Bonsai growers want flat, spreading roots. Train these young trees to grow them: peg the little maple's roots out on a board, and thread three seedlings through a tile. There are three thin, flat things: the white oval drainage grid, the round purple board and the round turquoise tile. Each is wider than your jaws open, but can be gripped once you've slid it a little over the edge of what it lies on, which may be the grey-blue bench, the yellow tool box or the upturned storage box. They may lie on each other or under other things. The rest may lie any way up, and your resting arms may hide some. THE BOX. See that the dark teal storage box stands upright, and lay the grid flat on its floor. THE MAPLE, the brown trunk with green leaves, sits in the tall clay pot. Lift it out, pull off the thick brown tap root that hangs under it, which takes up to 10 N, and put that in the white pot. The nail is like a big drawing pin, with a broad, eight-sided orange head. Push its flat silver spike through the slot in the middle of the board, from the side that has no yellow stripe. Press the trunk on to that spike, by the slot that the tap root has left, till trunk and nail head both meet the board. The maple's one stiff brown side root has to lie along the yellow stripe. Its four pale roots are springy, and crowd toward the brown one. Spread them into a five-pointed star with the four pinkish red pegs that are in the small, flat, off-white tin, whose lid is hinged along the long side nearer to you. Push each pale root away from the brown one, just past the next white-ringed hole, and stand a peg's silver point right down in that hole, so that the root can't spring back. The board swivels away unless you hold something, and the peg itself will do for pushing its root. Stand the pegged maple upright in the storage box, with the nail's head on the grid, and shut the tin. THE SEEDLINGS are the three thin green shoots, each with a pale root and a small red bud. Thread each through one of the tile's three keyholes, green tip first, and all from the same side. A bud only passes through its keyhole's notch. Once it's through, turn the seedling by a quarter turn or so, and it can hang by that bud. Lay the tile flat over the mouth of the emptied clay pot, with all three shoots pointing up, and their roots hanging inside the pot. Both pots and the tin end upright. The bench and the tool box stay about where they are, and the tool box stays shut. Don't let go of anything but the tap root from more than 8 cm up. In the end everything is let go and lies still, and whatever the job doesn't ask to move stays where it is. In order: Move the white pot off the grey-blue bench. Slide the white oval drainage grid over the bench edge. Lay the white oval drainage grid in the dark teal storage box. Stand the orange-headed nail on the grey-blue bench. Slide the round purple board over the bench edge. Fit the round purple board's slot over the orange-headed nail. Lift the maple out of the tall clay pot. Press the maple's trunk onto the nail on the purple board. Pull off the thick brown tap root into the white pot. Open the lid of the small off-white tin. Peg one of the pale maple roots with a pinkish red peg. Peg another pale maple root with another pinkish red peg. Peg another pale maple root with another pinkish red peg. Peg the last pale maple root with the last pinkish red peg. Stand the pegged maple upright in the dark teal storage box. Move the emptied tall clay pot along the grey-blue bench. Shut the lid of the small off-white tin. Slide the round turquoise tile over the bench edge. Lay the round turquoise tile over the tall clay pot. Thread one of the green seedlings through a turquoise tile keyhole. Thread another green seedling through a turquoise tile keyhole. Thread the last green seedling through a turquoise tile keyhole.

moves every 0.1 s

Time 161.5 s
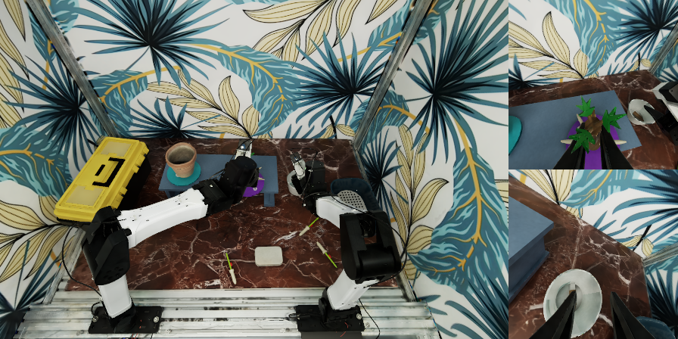C551 R553688402501550587587457524045 L498657387522537590597499477015

R500497500
hold
hold
hold
R493497489498496504500
R486492478497491507500
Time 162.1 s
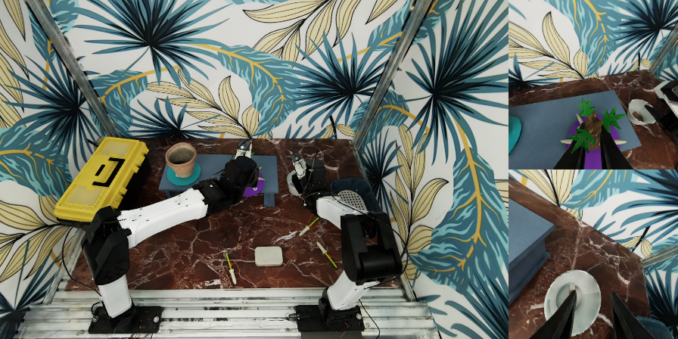C551 R552687401499550587587457525045 L498657387522537590597499477015

R479489467496488510500
R474492460494486512500
R475503464492487511500
R474509463490486511500
R474512462489486511500
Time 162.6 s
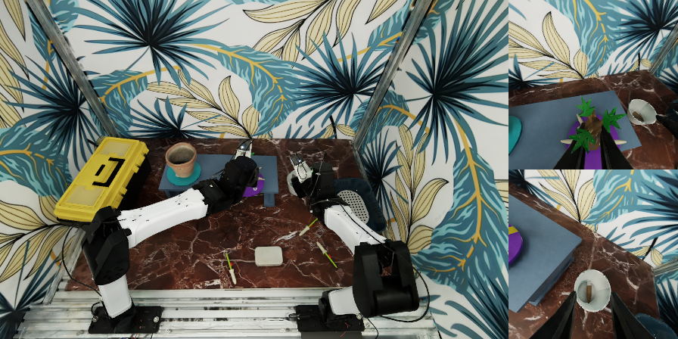C551 R545678390480549585587468538045 L498657387522537590597499477015

R475511462489486511500
R480510472491490508500
R482510476492491507500
R484513478492492506500
R485513477492492506500
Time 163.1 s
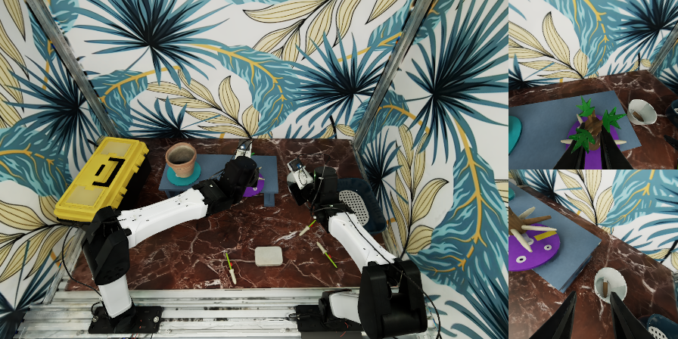C551 R540676381467550580584477549045 L498657387522537590597499477015

R486511479493493506500
R487511482493494505500
R489512484493495505500
R490513485494495504500
R490512485494495504500
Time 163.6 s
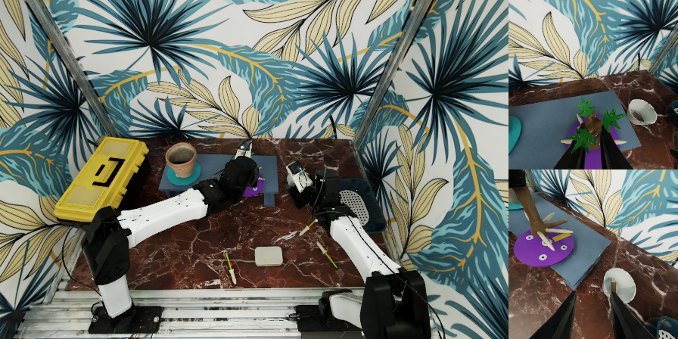C551 R536674377460550577582482555045 L498657387522537590597499477015

R491512485494496504500
R492512488494496503500
R493513490495497502500
R495514492495498502500
R496513493495499501500
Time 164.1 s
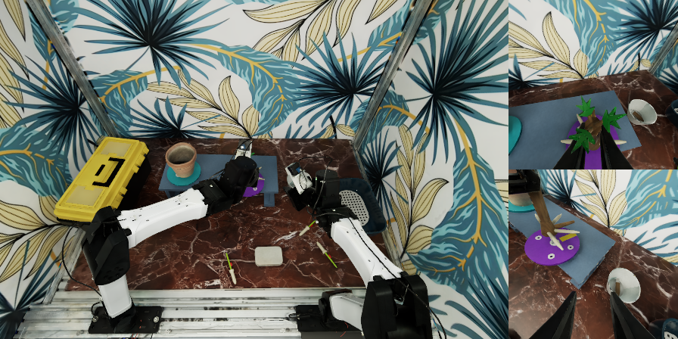C551 R535674375457551575581484557045 L498657387522537590597499477015

R496513494495499501500
R496513494496499501500
R497511495497499501500
R499508497
hold
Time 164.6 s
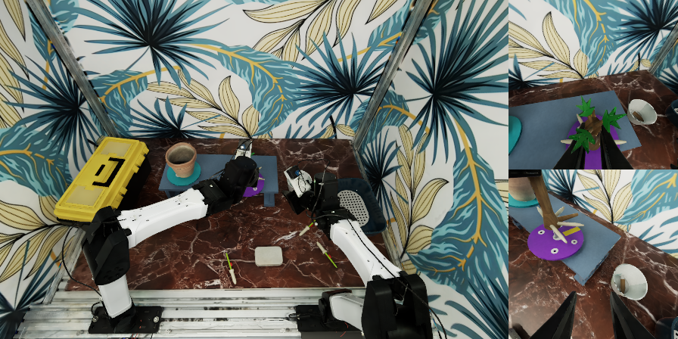C551 R534677373456553572580487558045 L498657387522537590597499477015

hold
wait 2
L500502500
L500505500
L500507501501499501490
L500510501
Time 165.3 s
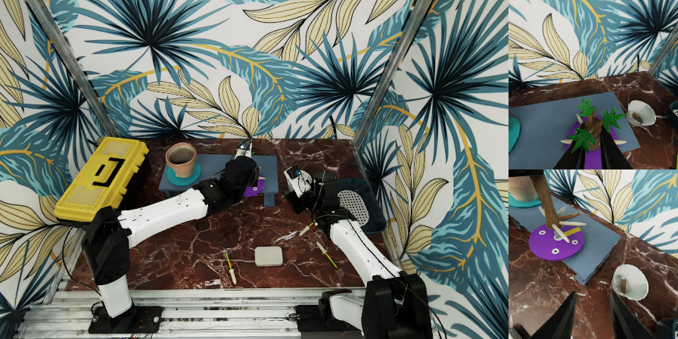C551 R534677373456553572580487558045 L499656387522536591597498477015

L499511500
L497510500
L497507500
L497505500
L497505500
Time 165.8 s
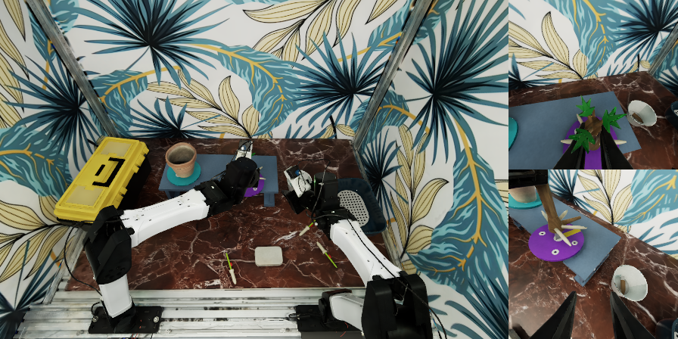C551 R534677374456552573580487558045 L499658388522536591597498477015

L496506500
L497506500
L498505499
hold
hold
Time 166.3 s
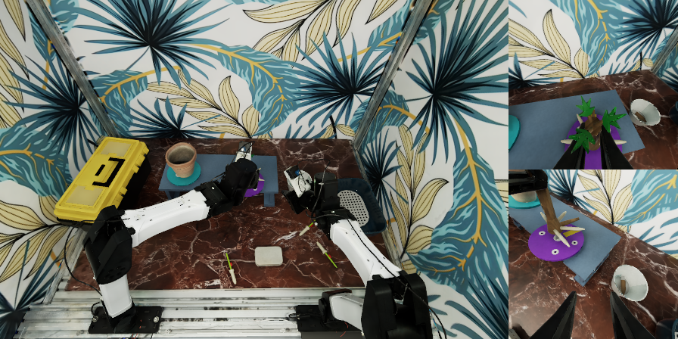C551 R534677374456553573580487558045 L498659388520536591598500478015

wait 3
L500501500
L500503500
L501504500
L501505500
L501505500
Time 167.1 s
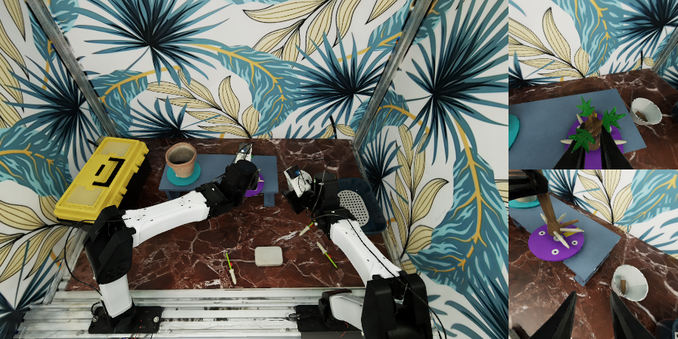C551 R534677374456553573580487558045 L498660387520537591598500478015

L501507500
L501508500
L501510501
L501511501
L501512501
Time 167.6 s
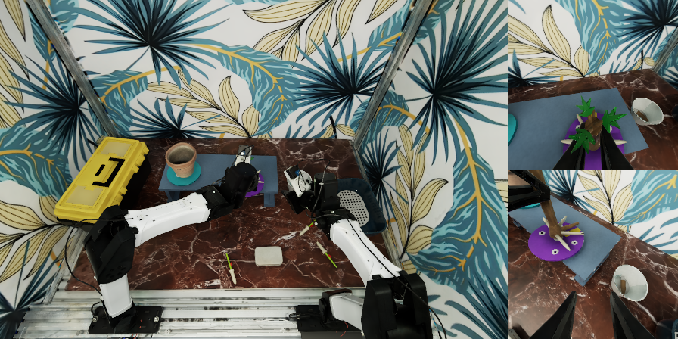C551 R534677374456553573580487558045 L498662388520535591598500478015

L501513500
L501516499498501502490
L501518499496501504490
L501520498495501505490
L501523497495502505490
L501526497494502506490
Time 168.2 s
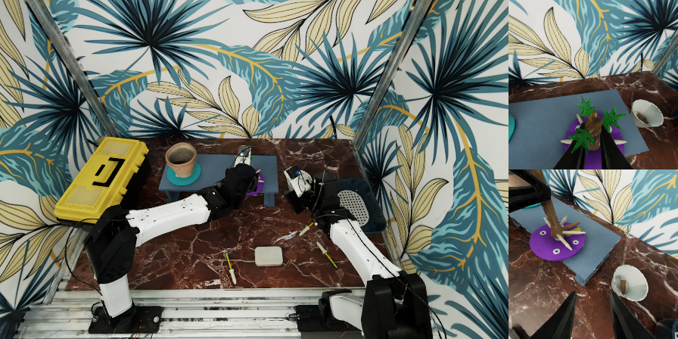C551 R534677374456553573580487558045 L498662388520534592598498479015

L500528497494502507490
L500531497493502507490
L501531497493502507490
L501530496493502507490
L501530496493502507490
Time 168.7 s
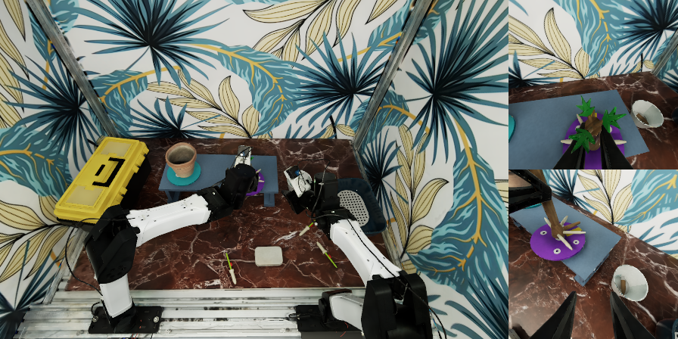C551 R534677374456553573580487558045 L498663388520533592598498479015

L500531496492502508490
L500525497494502506490
L501520497495502505490
L501514497496502504490
L501508498497501502490
L501509498497501502490
L501509498497501502490
L501509498497501502490
L501509498497501502490
L501509498497501502490
L500509499497501502490
L500509499497501502490
L500508498497501503490
L501508498497501503490
L500508498497501503490
L499508499498501502490
L499506499
L500506498
L500506498
L500505498
L500505499
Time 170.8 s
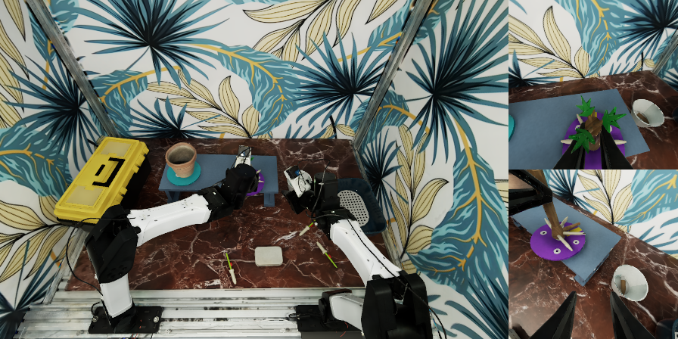C551 R534677374456553573580487558045 L498663388520534592598499479015

L500505499
L500504499
hold
L499498501
L499498501
L499498501
L500498500
L499498500
L499498501
L499498501
L500498500
L500498500
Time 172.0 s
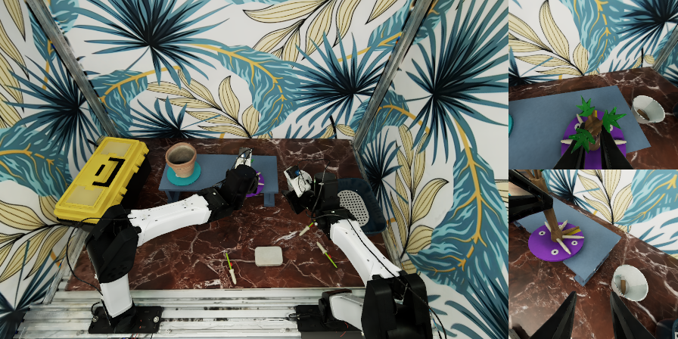C551 R534677374456553573580487558045 L498665387521536591597500478015

R497506491497495495535 L500491500
R494512483494491490535 L499484499
R492517475490487486519 L499477499
R489517470489485483500 L499470499
R489513470490484482500 L495469499501502499490
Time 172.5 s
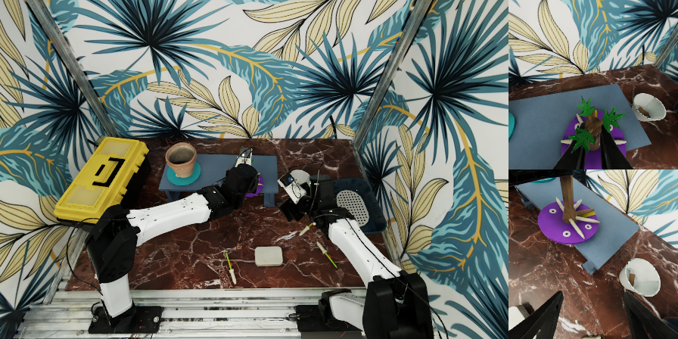C551 R531683367455564562571484569079 L498665387520539590597502477015

R490514470490484482500 L491469498502503498490
R493515469489485481500 L486467497503505497490
R494517469488485481500 L483466495504506496490
R494518469488485480500 L479465495505507496490
R495519468488485480500 L477463497506508496490
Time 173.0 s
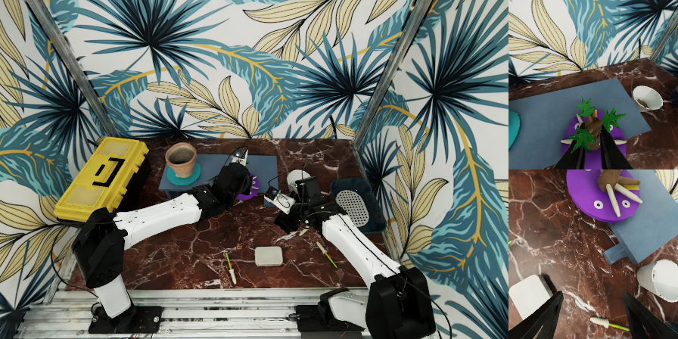C551 R526690356459580543550481584080 L494665385526543586595502470015

R496518468488485480500 L474461498507509495490
R497517468488486480500 L473459498507510495490
R497516469489486480500 L470456497508511495490
R497516468489486480500 L469454496509512494490
R499515468488486480500 L469451495510513494490
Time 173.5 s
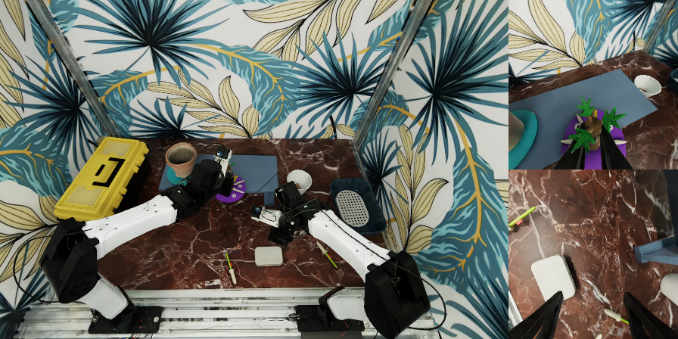C551 R521697344472593524528484595080 L481665383536547581591502458015

R499514469488486480500 L471449494510514493490
R503508479492490485500 L483448496511511493490
R503507480493491486500 L495449498512508492490
R504506481493492487500 L504449500514505492490
R501506480493491487500 L505448502514503491490
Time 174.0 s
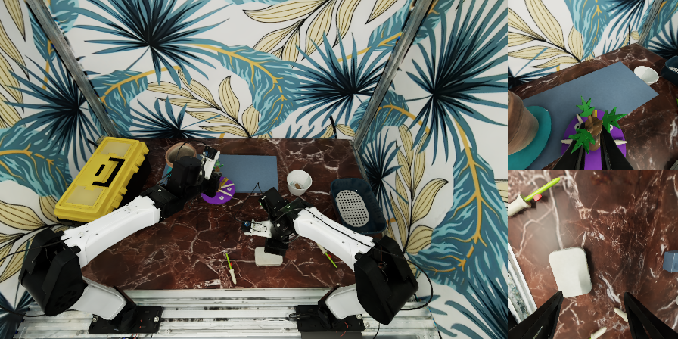C551 R519703337485598511512491599080 L474665381542550576587502451015

R502503484494493490500 L505448502514502490490
R504501487495495491500 L504448502514501490490
R504500489495495492500 L503450503513500491490
R503501488495495492500 L502455505512499492490
R503501488495495492500 L502464508511499493490
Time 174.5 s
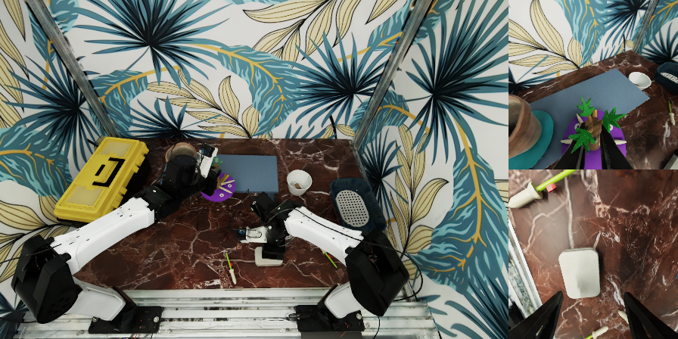C551 R518705333492599506505495600080 L474658380546544577586501449015

R503501488495495492500 L503473509509499494490
R503500488495495492500 L503481507506499496490
R503500489496495492500 L502487504504499497490
R504498491497497493500 L501492503
R505497494497498495500
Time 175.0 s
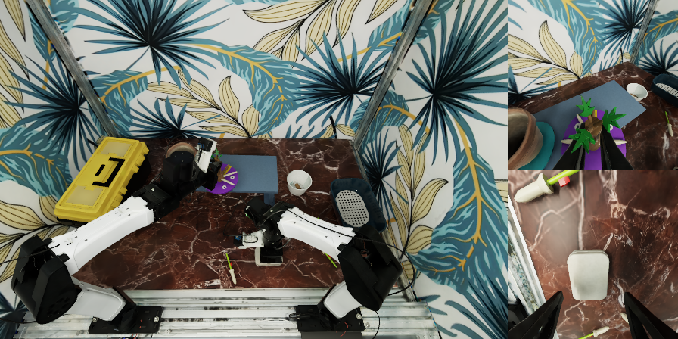C551 R516707330497600503499497600080 L475652382548536580586500449015

R506495496498499496500 L499503501
R506495496498499496500 L500503500
R506496496498499496500 L499503500
R506496496498499496500 L499503500
R505497496498499497500 L499503500
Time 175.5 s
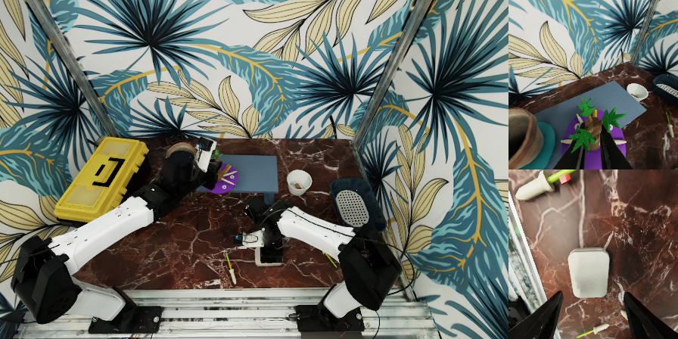C551 R517706330498600502499498600080 L475652382547536580586500449015

R504498497498499498500 L500503500
R503499497 L500503500
L500503500
L500503500
L500503500
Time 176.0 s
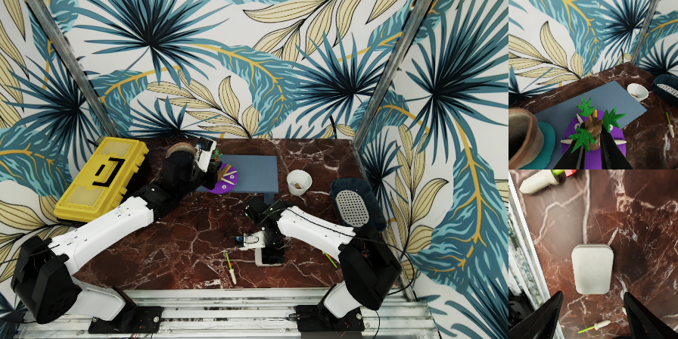C551 R518705329500600500498500600080 L475652382547536581586500449015

L500503500
L500503500
R499508501 L500503500
R499515500 L500503500
R499519500 L500503499
R501521498500499500500 L500503499
R500516499 L500503500
R500514499 L500503500
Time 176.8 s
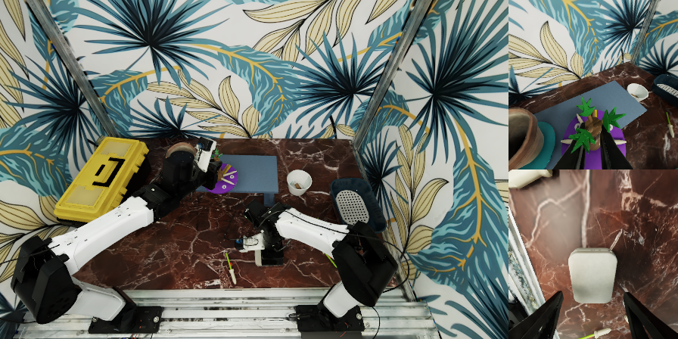C551 R518710329500600500498500600080 L475652382547536581586500449015

R500513500 L500503500
R501515498 L500502499
R501515498 L500502500
R501515498 L500502500
R501512499 L500502500
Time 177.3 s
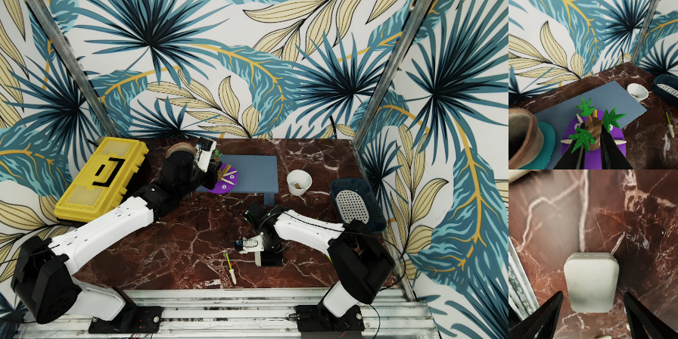C551 R518713329500600500497500600080 L475652382547536581586500449015

R501509499 L500502500
R501507498 L500502500
R502506498 L500502500
R503506497 L501502499
R502505497 L501502499
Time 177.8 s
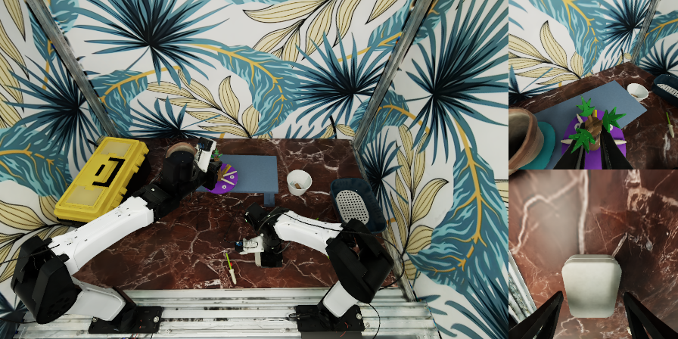C551 R518715329500600501497499600080 L475652382547536581586500449015

R501503499
hold
hold
hold
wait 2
R501500499499500499495
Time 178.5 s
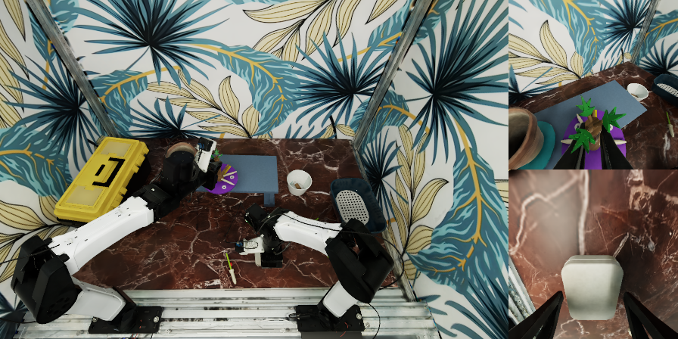C551 R518716329500600501497499600079 L475652382547536580586500450015

R500500499499500500495
R500500500499500500494
R500499500500500500494
R500499500500500500494
R500499500500500500494
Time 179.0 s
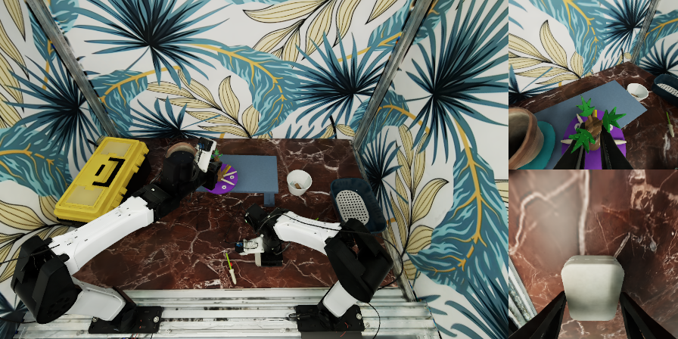C551 R518716329500600500497500600069 L475652382547536580586500450015

R500499500500500500494
R500499500500500500494
R500499500500500500494
R500499500500500500494
R500499500500501500494
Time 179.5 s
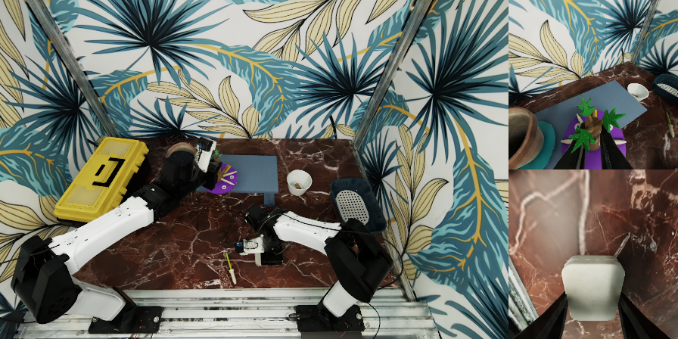C551 R518716329500600500497500600063 L475652382547536581586500450015

R500499500500500500495
R500499500500500500507
R500498500506501500500
R500496501511501500500
R500496500516501501500
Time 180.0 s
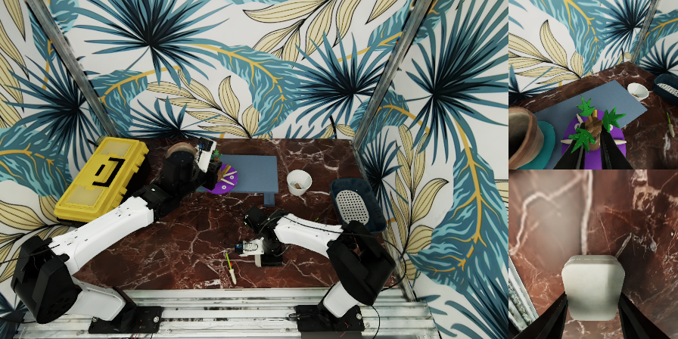C551 R518715328501600504496496600063 L475652382547536580586500450015

R500495502519501501500
R499494506521502502500
R498494508522503502500
R498494509523504503500
R498494509523504503500
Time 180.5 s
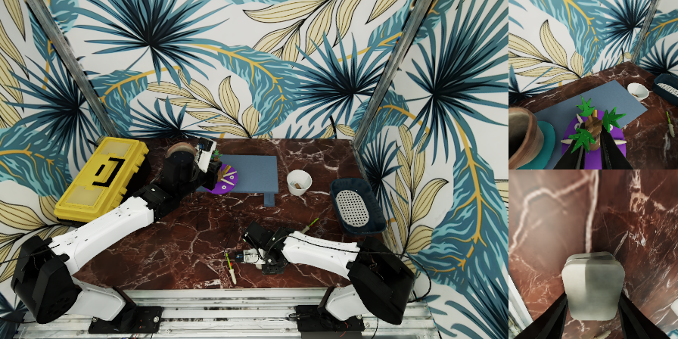C551 R518713326500596526494474596063 L475652382547537580586500450015

R500494508523504502500
R500495509523504502500
R500495509523504503500
R500495508523504503500
R500495508523505503500
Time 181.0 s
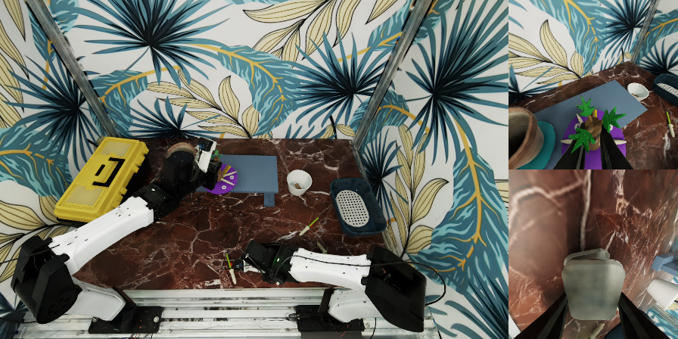C551 R518712326498587549493451587063 L475652382547537580586500450015

R501495507523505503500
R502496506523505503500
R503496505522505504500
R503496504522505504500
R504496503522505504500
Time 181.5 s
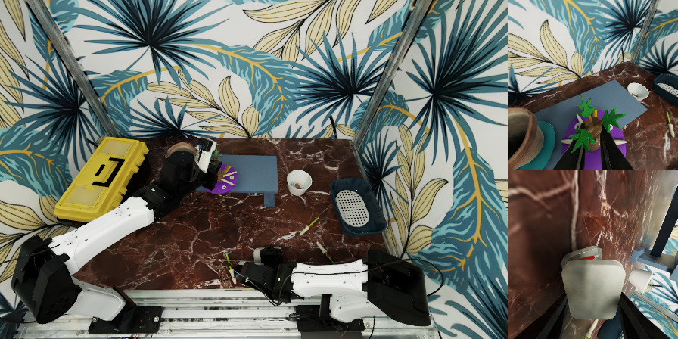C551 R517710326497571570494430571063 L475652382547537580586500450015

R504497504516505503518
R504498505510504503518
R502497506506504503511
R499495506506503505500
R498495506505503505500
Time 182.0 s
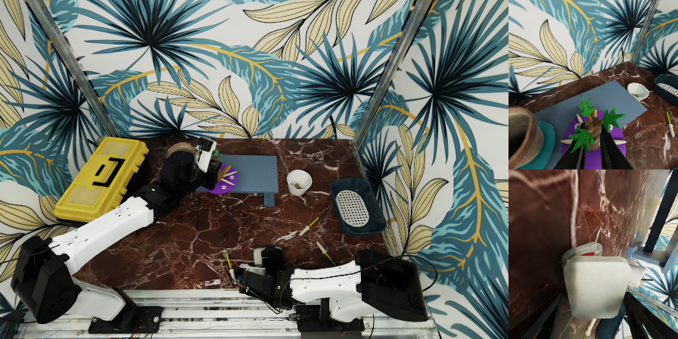C551 R518710326498566575494425566080 L475652382547537580586500450015

R498495505505503505500
R499490496504503504500
R500485487503502503500
R500486491494501501495
R500487501485502501495
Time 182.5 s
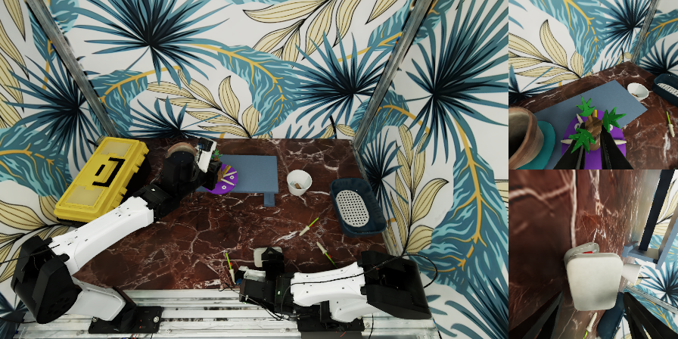C551 R518707324497565576498424565077 L475652382547537580586500450015

R501491509479502500494
R500497507474498498494
R497501502471494497494
R495502500470493498494
R494502499469492499494
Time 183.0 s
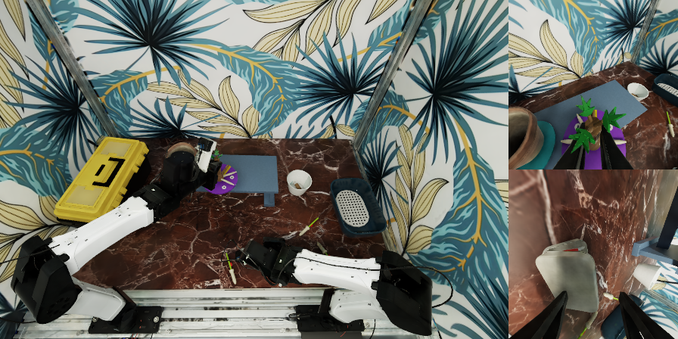C551 R519705331501582557504443582067 L475652382547537580586500450015

R494503497469492499494
R495503496468491499494
R495501496468492500494
R495500496468492501494
R495500495468493501494
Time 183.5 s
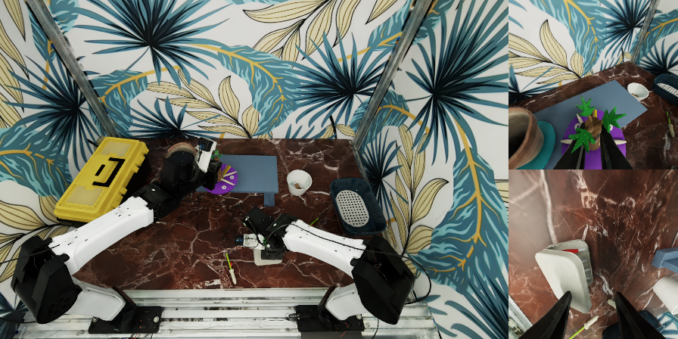C551 R519705336502596527503473596057 L475652382547537580586500450015

R496499493468493502494
R497498492468493502494
R497496491468494502494
R497495491468494502494
R498494490469495503494
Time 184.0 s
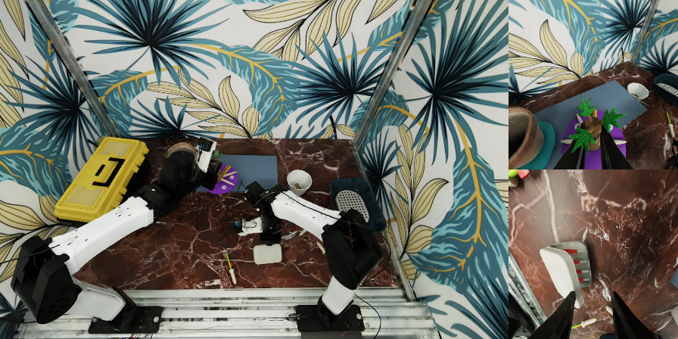C551 R517706341503600496501504600047 L475652382547537580586500450015

R500494488470496503494
R500493485473496503494
R500492485473496503494
R499491486473497502494
R500490487474498502494
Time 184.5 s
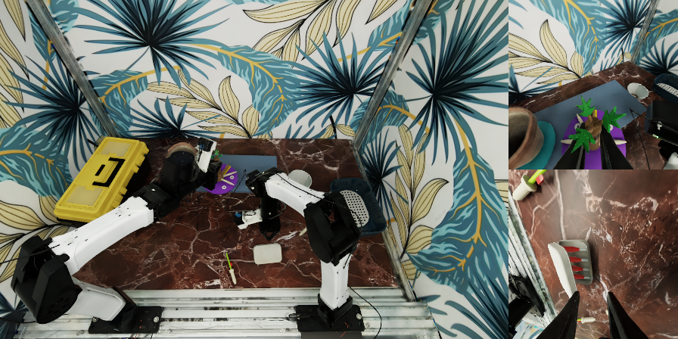C551 R517706344504596473499527596036 L475652382547537580586500450015

R500491484480499502494
R501490481484499503494
R500490481488499503494
R499491484490499503494
R498492487491500503494
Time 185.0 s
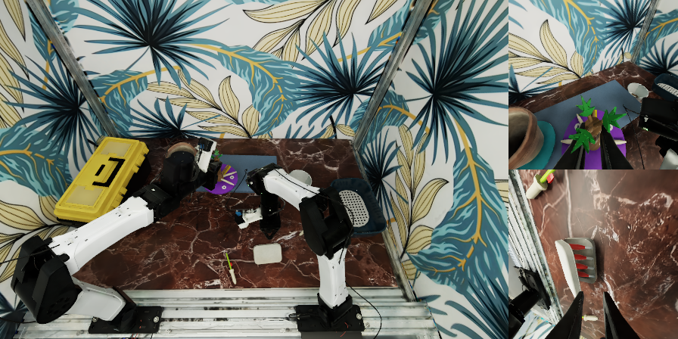C551 R518705342504593464499536593026 L475652382547537580586500450015

R498492488491500503494
R498494489492500503494
R499496492494500501494
R500499494496500500494
R500500497498500500494
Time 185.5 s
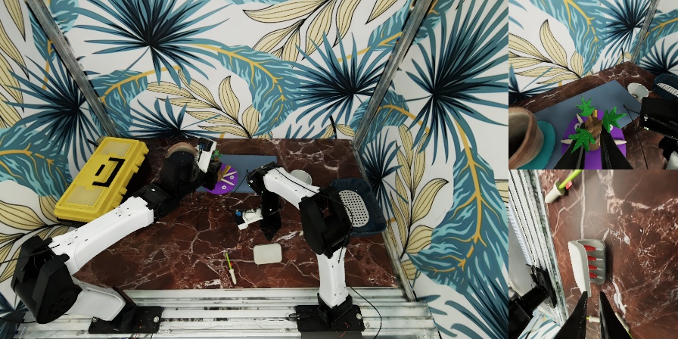C551 R517704339502591458498542591016 L475652382547537580586500450015

R500500499500500500494
R500500500501500500495
R501501501501500500495
R501500501501500500495
R500501501501500500495
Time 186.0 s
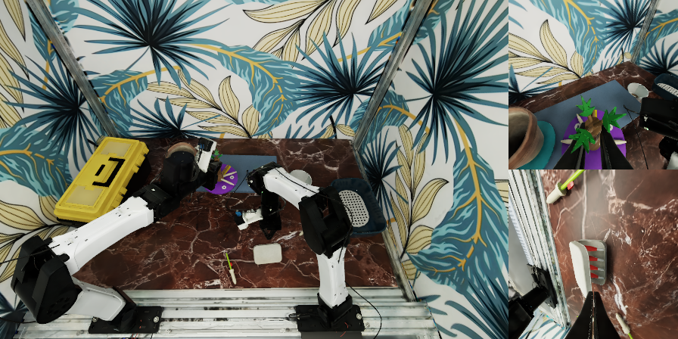C551 R517704339502590457498543590002 L475652382547537580586500450015

hold
hold
hold
R497512503496496499500
R495522504493493499500
R494522504493493499500
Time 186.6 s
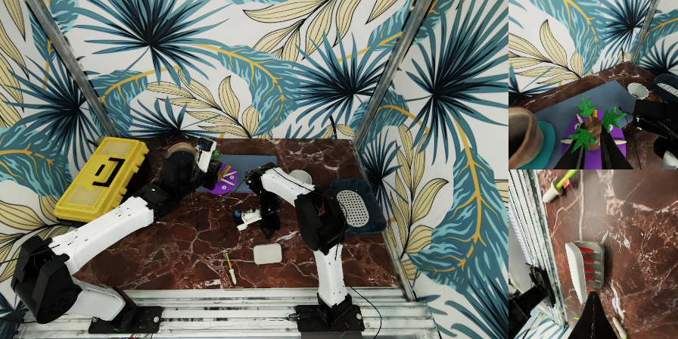C551 R517708340504589454496546588000 L475652382547537580586500450015

R496520499494494500500
R497515496498496501500
R497509498500497501500
R498513495
R498513494
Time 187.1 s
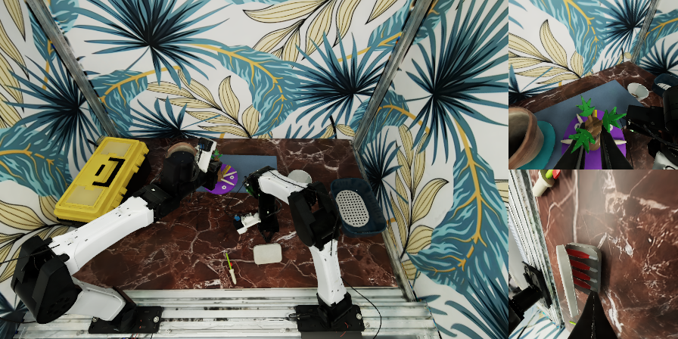C551 R517712339505587451493549587000 L475652382547537580586500450015

R498515492
R497511494
R498512494
R498513493
R499513493
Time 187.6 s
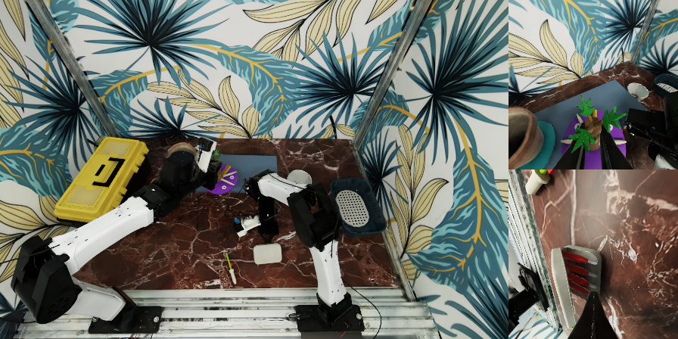C551 R517715338505588452492548587000 L475652382547537580586500450015

R499514491
R500515491
R500514491497500499500
R500512492497500499500
R501511492496500498500
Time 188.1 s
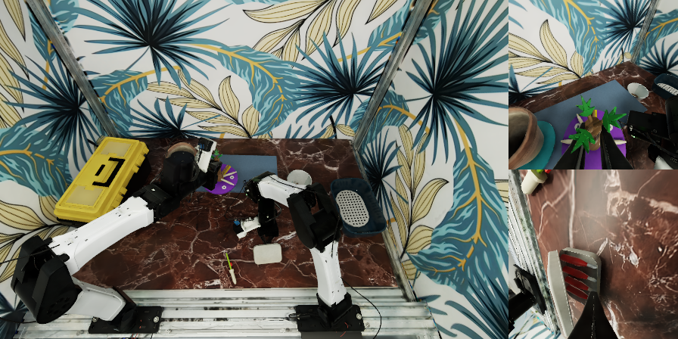C551 R516716338504588454491547588000 L475652382547537580586500450015

R501511492496500498500
R501510492496500498500
R501510492496500498500
R501510492496500498500
R501510493497500498500
R501509494497500498500
R502509495497500498500
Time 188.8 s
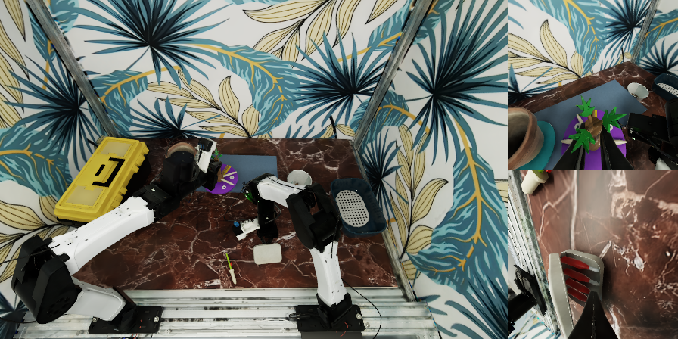C551 R516717336506587452491549587000 L475652382547537580586500450015

R502507496497501498500
R500500500500500500500
R500500500500500500500
R500500503
R500500504
